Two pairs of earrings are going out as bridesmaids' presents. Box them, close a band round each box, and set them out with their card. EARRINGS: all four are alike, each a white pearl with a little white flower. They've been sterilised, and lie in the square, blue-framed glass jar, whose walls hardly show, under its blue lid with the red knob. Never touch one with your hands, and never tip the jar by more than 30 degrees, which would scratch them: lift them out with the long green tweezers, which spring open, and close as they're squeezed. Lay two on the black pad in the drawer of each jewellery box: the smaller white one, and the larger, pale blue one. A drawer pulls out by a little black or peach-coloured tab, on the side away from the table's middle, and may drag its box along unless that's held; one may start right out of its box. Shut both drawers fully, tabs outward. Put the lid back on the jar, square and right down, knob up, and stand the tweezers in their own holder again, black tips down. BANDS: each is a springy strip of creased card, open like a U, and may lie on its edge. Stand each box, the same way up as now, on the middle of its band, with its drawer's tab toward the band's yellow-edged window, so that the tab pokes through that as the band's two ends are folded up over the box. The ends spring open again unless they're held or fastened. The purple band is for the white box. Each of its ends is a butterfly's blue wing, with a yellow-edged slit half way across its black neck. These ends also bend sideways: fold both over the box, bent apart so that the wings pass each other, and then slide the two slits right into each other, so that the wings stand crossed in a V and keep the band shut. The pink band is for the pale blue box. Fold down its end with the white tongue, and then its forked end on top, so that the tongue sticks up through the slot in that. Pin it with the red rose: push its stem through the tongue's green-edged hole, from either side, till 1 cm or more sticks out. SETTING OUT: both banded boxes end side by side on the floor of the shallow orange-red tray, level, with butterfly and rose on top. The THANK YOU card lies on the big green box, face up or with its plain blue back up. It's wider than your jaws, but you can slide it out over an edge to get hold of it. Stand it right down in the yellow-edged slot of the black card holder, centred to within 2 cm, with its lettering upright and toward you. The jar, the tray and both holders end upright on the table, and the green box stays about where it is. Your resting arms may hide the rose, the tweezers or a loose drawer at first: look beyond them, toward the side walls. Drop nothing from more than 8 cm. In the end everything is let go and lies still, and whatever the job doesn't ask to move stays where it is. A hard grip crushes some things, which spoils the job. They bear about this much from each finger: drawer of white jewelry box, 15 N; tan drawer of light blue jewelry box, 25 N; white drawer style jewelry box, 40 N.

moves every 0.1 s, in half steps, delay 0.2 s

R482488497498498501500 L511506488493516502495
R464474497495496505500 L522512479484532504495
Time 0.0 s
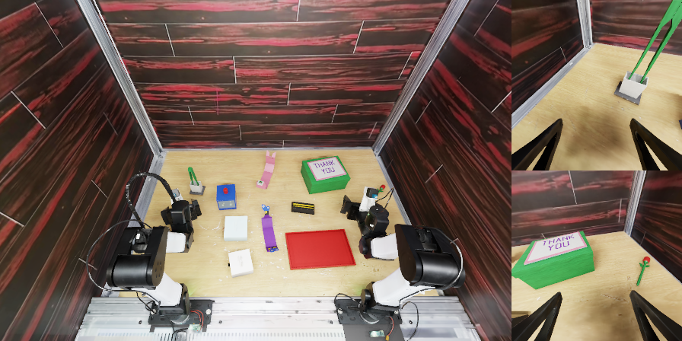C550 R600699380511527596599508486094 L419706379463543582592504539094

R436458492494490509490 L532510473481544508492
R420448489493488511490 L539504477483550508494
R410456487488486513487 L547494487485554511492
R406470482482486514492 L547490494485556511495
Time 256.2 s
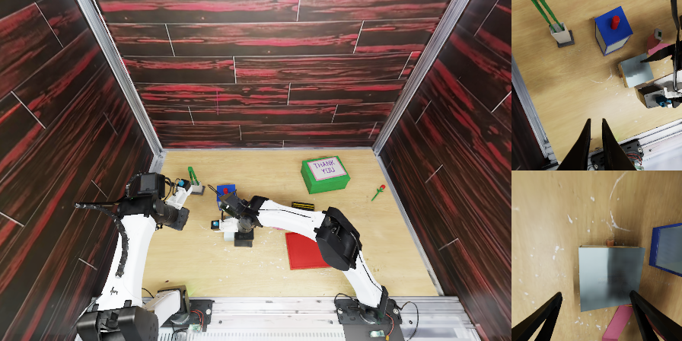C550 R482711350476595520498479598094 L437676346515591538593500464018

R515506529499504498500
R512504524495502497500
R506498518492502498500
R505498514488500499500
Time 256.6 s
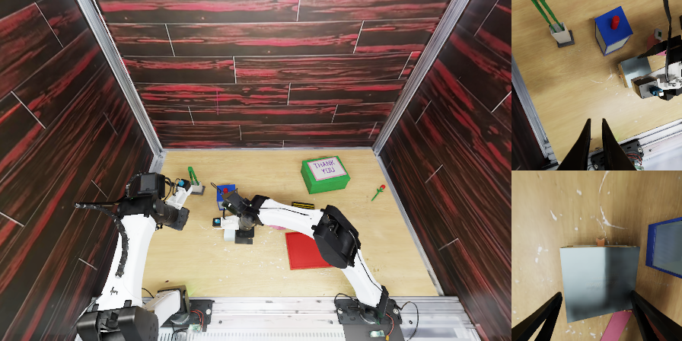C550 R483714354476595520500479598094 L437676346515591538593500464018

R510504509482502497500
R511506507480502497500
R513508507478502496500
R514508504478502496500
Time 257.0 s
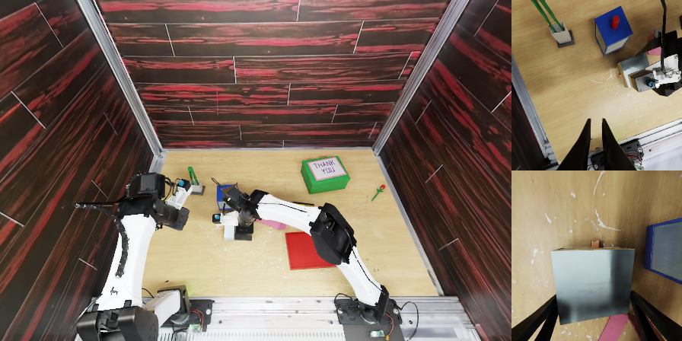C550 R482714357476596513500487599094 L437676346515591538593500464018

R514508502480502497500
R515508500480500497500
R513508499480500497500
R513506499484500498500
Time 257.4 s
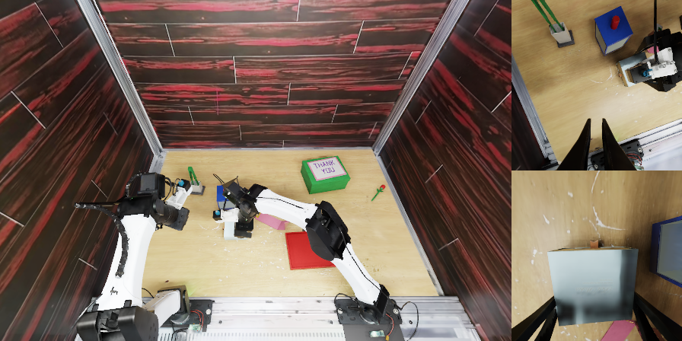C550 R482715357476597503500496600094 L437676346515591538593500464018

R513504499490502497500
R502500499496502499500
R486496496501500504500
R486496498
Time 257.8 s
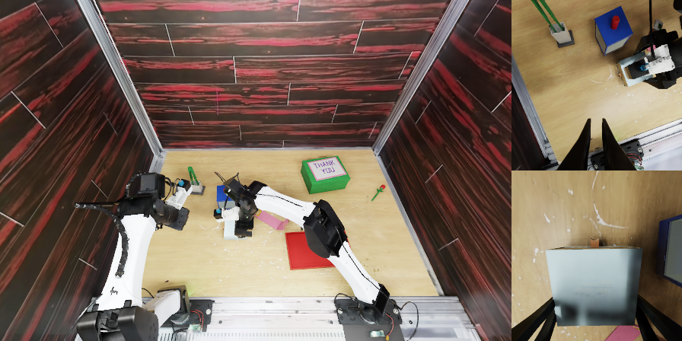C550 R482716357476597499500501600094 L437676346515591538593500464018

R490496499
R495498503
R496498501
R496498501
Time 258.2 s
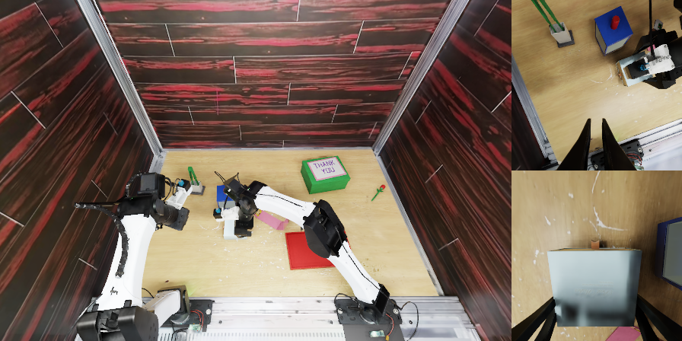C550 R481716358474597500500500600094 L437676346515591538593500464018

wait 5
R498498501500502500495
R498498499500502500495
R500498500500502500494
R500498500501502498495
R500498500501502498495
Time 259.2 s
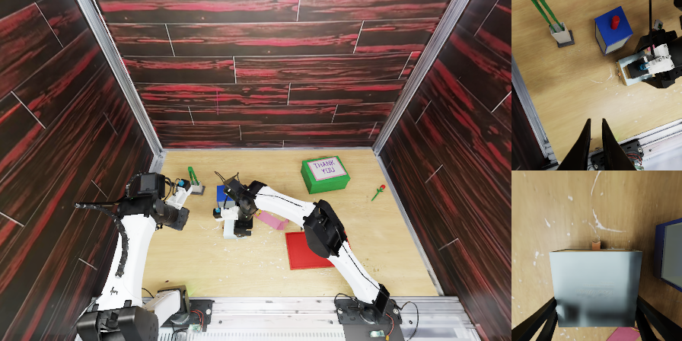C550 R481716358474596500501500600091 L437676346515591538593500464018

R500498500501500498507
hold
hold
hold
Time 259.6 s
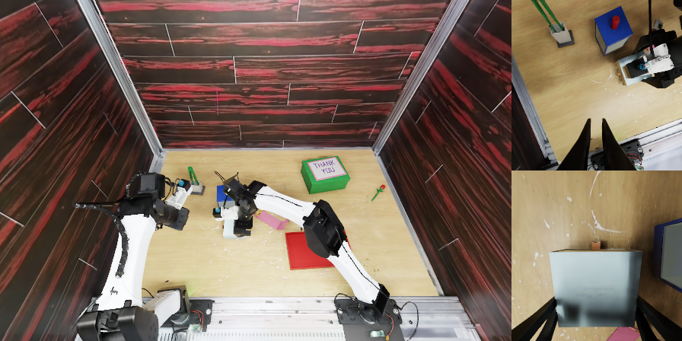C550 R481716358474596500501500600091 L437676346515591538593500464018

hold
hold
hold
R509462498503500497500
R516426500505502497500
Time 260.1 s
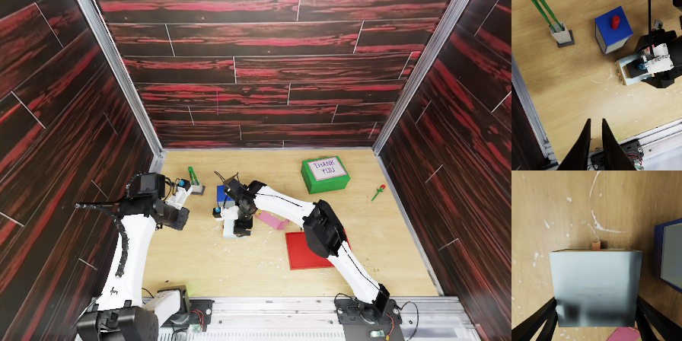C550 R481715358474597500501501600091 L437676346515591538593500464018

R515406500506502500500
R515398498508502502500
R519386499506502508500
R519368499506504516500
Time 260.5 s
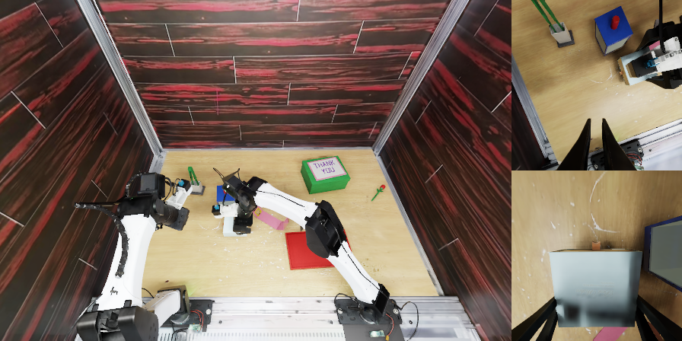C550 R481709358476597501501499600091 L437676346515591538593500464018

R518352503509504521500
R515344500510504523500
R526352505508510519500
R542366507503516513500
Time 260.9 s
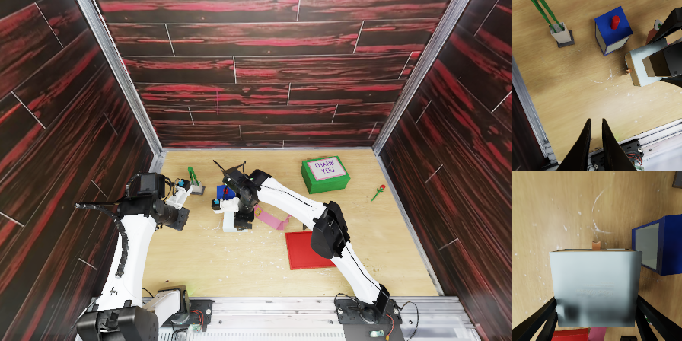C550 R482694358471596504501496600091 L437676346515591538593500464018

R568402516499524504500
R588434521495530495500
R605466519491534487500
R611482517488536484500
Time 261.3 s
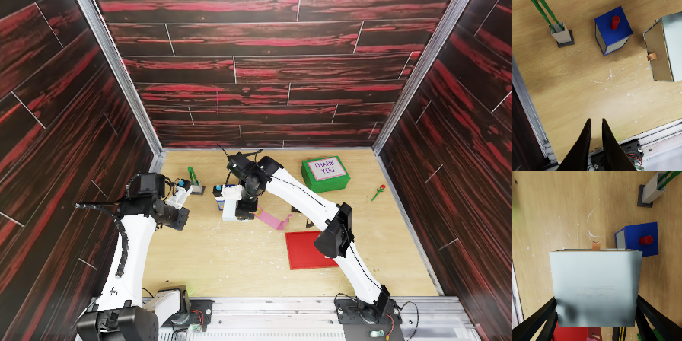C550 R489681361471595507511496599091 L437676346515591538593500464018

R611480519494538492500
R606472522500540500500
R600476522507538506500
R589480523512536509500
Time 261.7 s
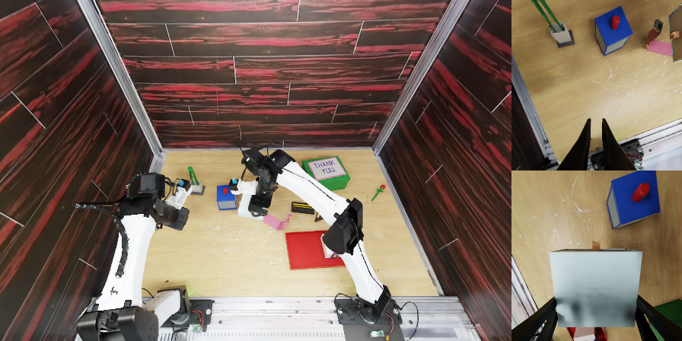C550 R506684362480598504529502596091 L437676346515591538593500464018

R560500522514528510500
R534518521514520510500
R511536520512512509500
R505546520512508509500
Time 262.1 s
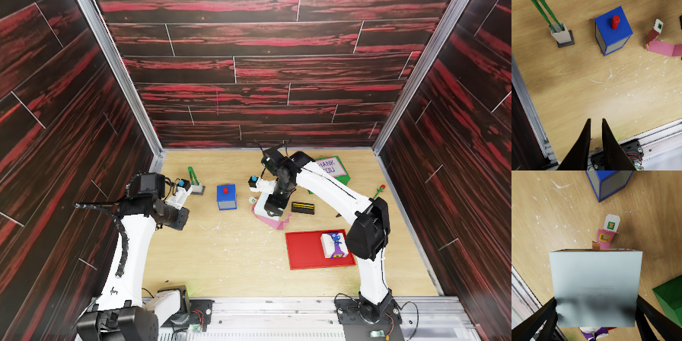C550 R516686363481598507540501592091 L437676346515591538593500464018

R503542521512506509500
R503534521514506510500
R494542515510504511500
R486556507506502510500
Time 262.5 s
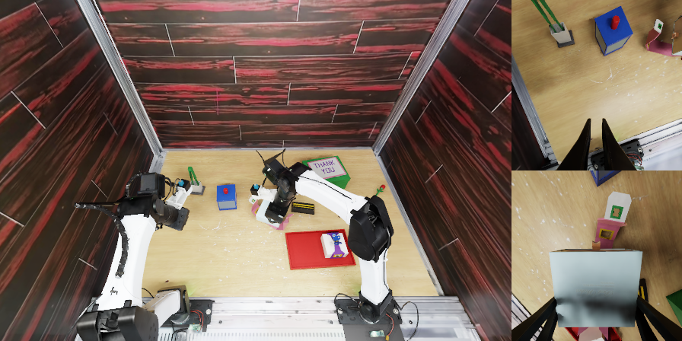C550 R516700362481598506541502591091 L437676346515591538593500464018

R488556505504498509500
R490558506504498509500
R494542507504498507500
R495526505502498507500
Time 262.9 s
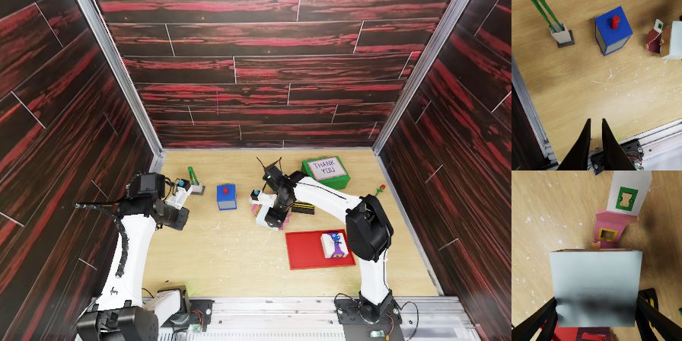C550 R516708363480598508541501591091 L437676346515591538593500464018

R491502512504498507500
R490490514506498508500
R493492511504498507500
R493492511502500507500
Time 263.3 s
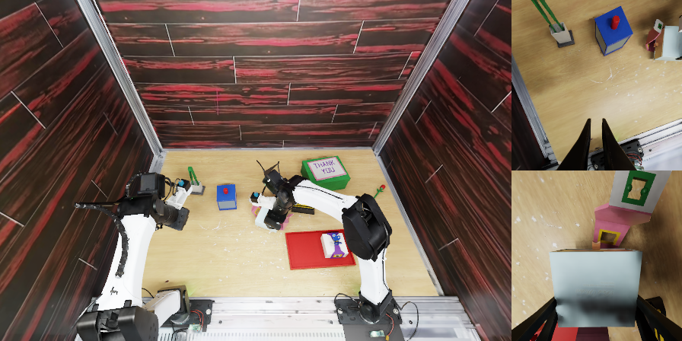C550 R515710363479597509541501591091 L437676346515591538593500464018

R494492509502500507500
R494492509502500507500
R494494507503500505500
R496494507503500505500
R496494509503500505500
R496494507503500505500
R496494507503500505500
R496494507503500505500
R496494507503500505500
R496494507503500505500
R496494507
R497494503
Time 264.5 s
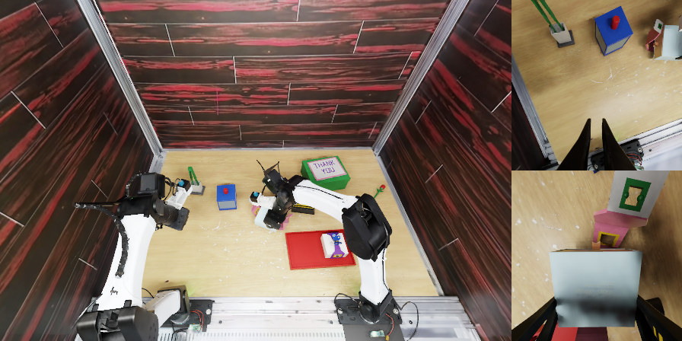C550 R514710364478597510541500591091 L437676346515591538593500464018

R498496501
R498496499
R500496500
hold
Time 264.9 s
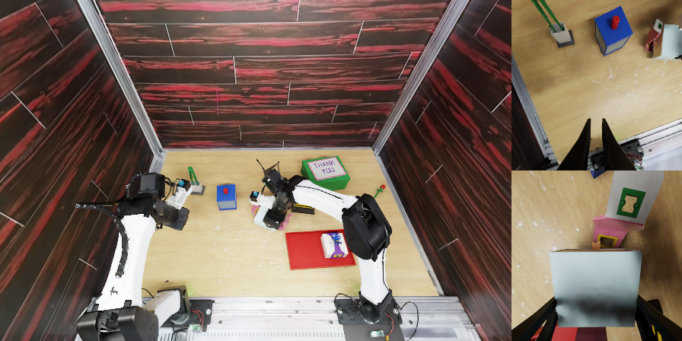C550 R514710364477597510541501591091 L437676346515591538593500464018

hold
hold
R500496500
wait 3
R507492504503516503500
R515488506506534502500
R517496506506538502500
R517500506506536502500
R513514507504524499500
R511530505501516496500
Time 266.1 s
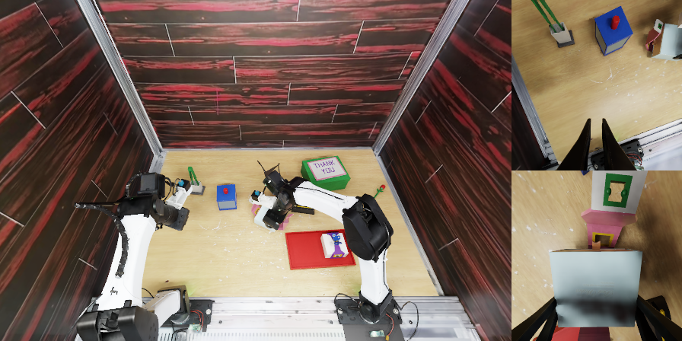C550 R515711364478597512552501586091 L437676346515591538593500464018

R508530502501508498500
R503530497498504499500
R505528495
R505524495
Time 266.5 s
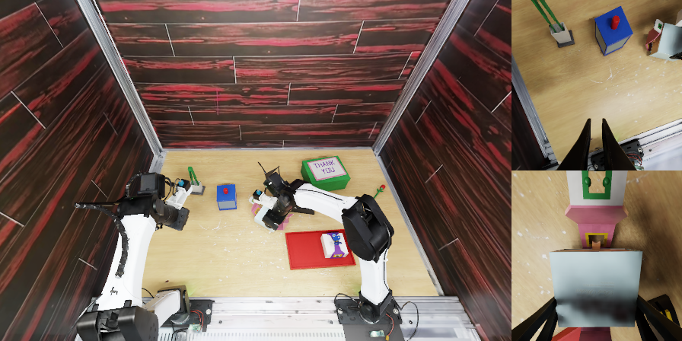C550 R515713365477596514555501583091 L437676346515591538593500464018

R502518499
R502516501497504497500
R502516499
R502512501
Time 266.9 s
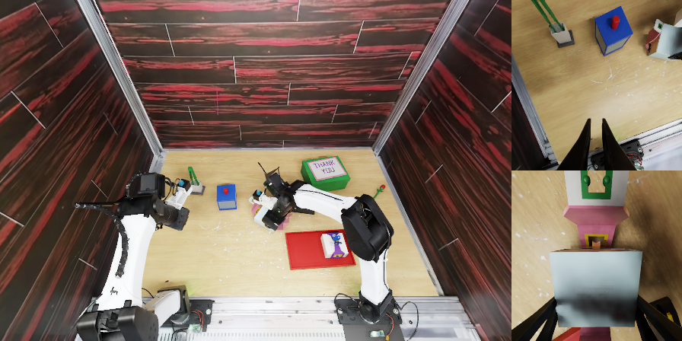C550 R515714365477596514555501583091 L437676346515591538593500464018

R502510501
R502510501
R502510501
R502510501
R502510501
R502508501
R502504501
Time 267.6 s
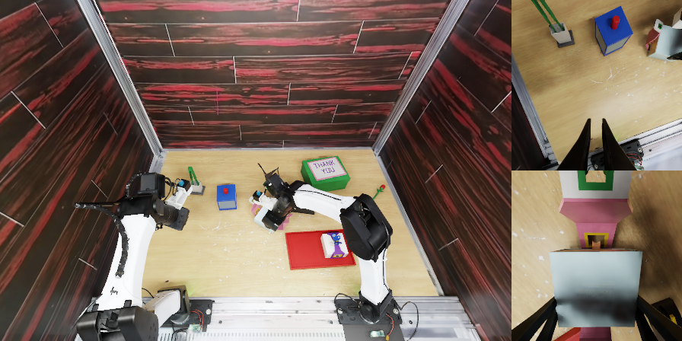C550 R515715365477596514556501583091 L437676346515591538593500464018

R501504502
R502504501
R502504501
R502504501
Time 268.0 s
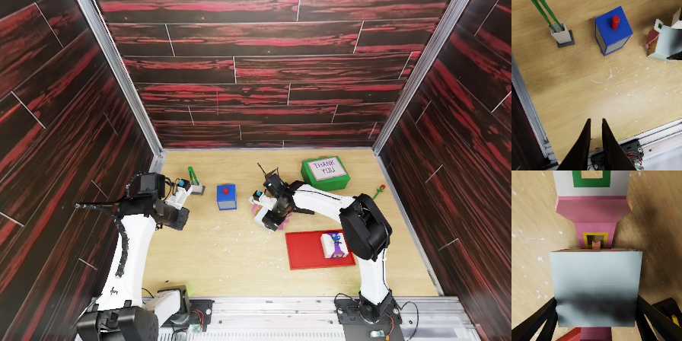C550 R515715365477596514557501582091 L437676346515591538593500464018

R502504501
R502504501
R502504501
R502504501
R502504501
R504496499504512499500
R505488497506524500500
R505488497506532500500
R504490493506536500500
R504490491504538501500
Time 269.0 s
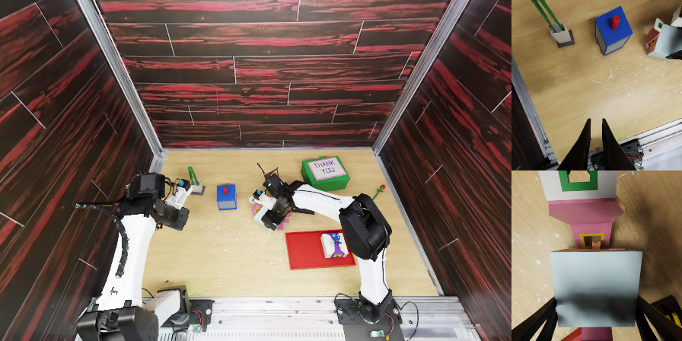C550 R514715366479596517565501576091 L437676346515591538593500464018

R505490489502540501500
R505490489502540501500
R505490487502540501500
R508498486499540498500
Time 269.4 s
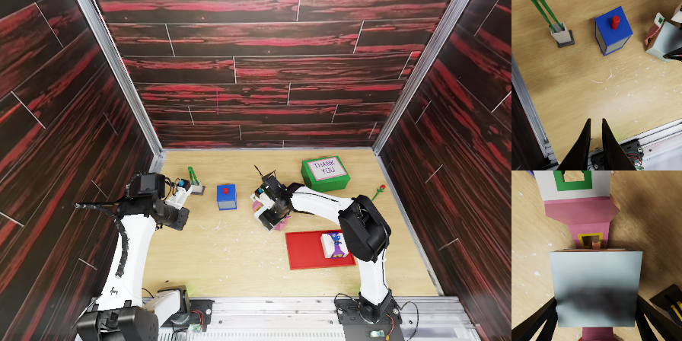C550 R514715366482596521576500565091 L437676346515591538593500464018

R511506482495542495500
R512506485496542493500
R510506484496542493500
R510506486498540493500
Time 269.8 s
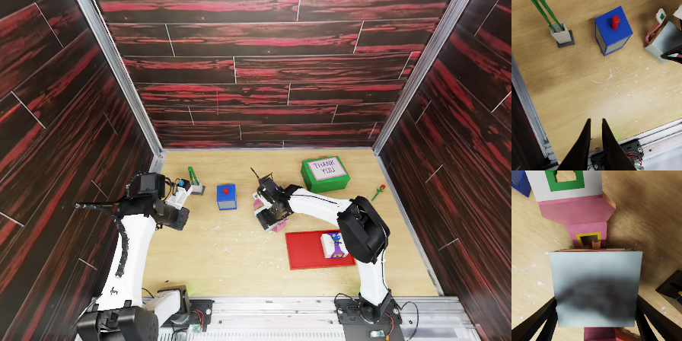C550 R513715365487596524588501547091 L437676346515591538593500464018

R511506488498542493500
R513506489498542493500
R513506491498542493500
R513506489498542493500
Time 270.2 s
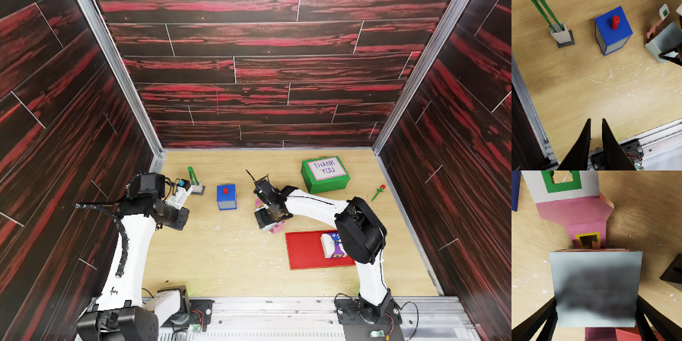C550 R512715364491596525596501530091 L437676346515591538593500464018

R514506487498542493500
R514506485498540491500
R515506481498536491500
R516506479498534491500
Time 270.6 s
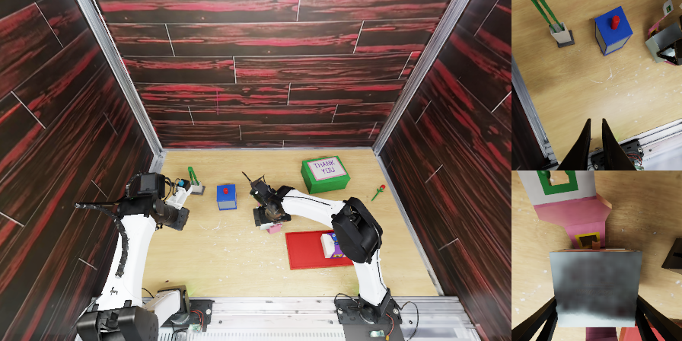C550 R512715364495596527599502511091 L437676346515591538593500464018

R514506477498534491500
R512506476498534493500
R511506474498534493500
R511506472498532493500
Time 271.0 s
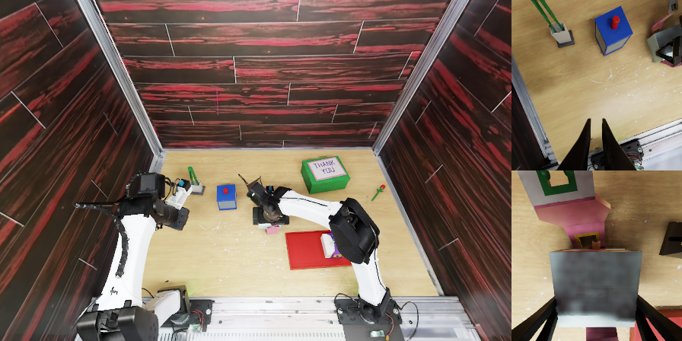C550 R511715363499596528600501497091 L437676346515591538593500464018

R509506473498532493500
R509498482499516498500
R511490490499502504500
R512490493
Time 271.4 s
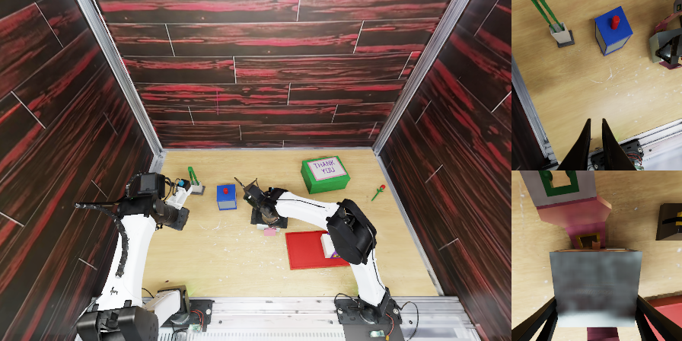C550 R511715362503596528598502483091 L437676346515591538593500464018

R513492491
R505500487496496499500
R502506484495498497500
R504506486
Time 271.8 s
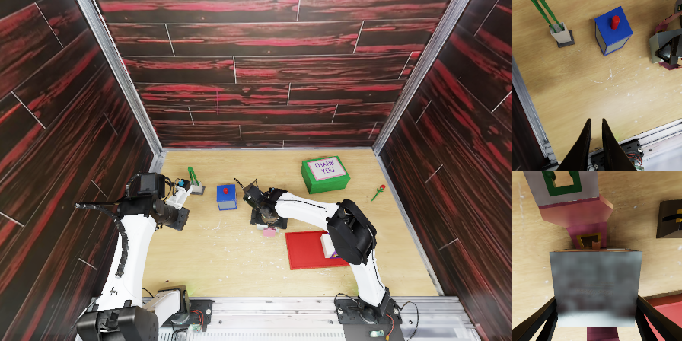C550 R511715362502596528599502483091 L437676346515591538593500464018

R505506487
R507506489
R507506489
R507506489
R505506489
R505506489
R507506489
R506506491
R506506491
R507506489
R507506489
R507506489
R510512486495494495500
R515518481491486494500
R514504487495484497500
R516488494497482497500
R514488493498482499500
R512488493498482499500
R514488493498486499500
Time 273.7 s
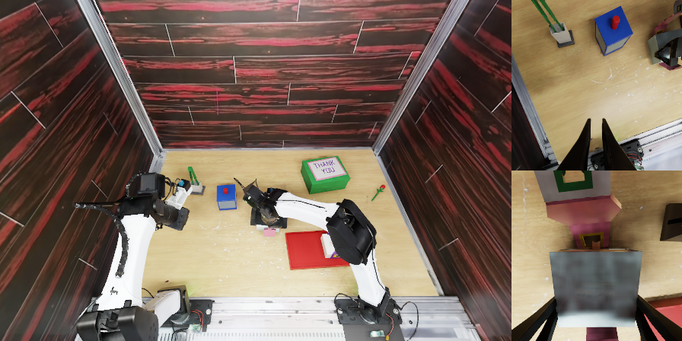C550 R510715361500596527600502492091 L437676346515591538593500464018

R514488493499492498500
R507494496
R503502497
hold
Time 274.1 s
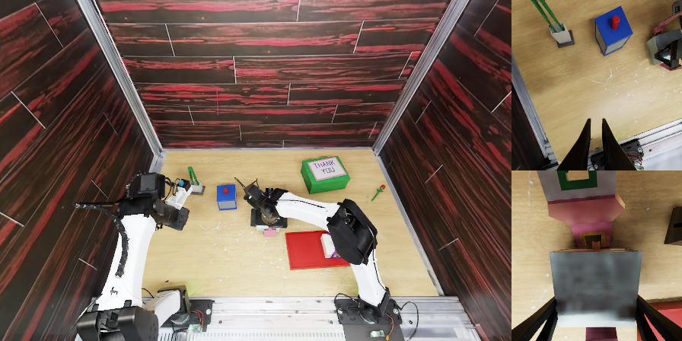C550 R510715361499596526600502495091 L437676346515591538593500464018

hold
R502500499
R502500499
R502500499
R502500499
R502500499
R502500499
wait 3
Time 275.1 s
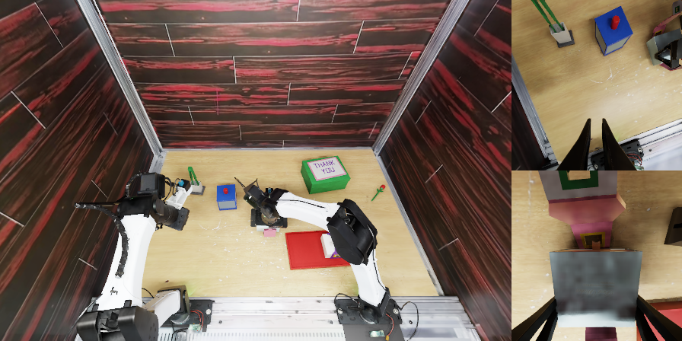C550 R510715361500596526600502496091 L437676346515591538593500464018

R506484493
R511468490501496498500
R511474497502490501500
R512480501501486502500
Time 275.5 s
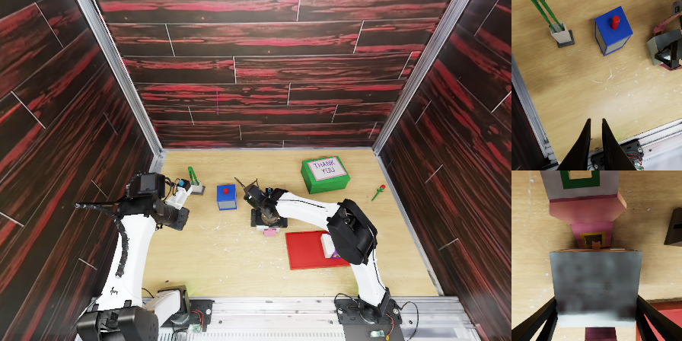C550 R510715361500597526600501497091 L437676346515591538593500464018

R510482501503488503500
R508484500503494503500
R505500495499498502500
R505518489498500499500
